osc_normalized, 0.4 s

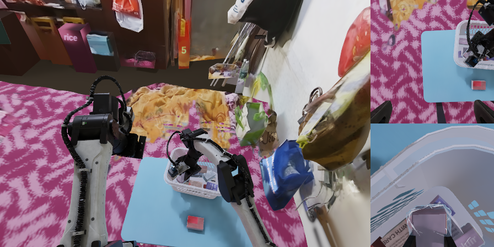R 365 86 83, -31 26 -91, 69 72 -3, 28. L 277 269 403, 44 -2 -90, -3 -100 1, 94. Camera -81 64 934, 68 4 -73, 10 -99 3

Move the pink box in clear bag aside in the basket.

[0.244, 0.061, 0.137, 0.096, -0.131, -0.594, 0.50, 0.000, 0.000, 0.000, 0.000, 0.000, 0.000, -1.00]
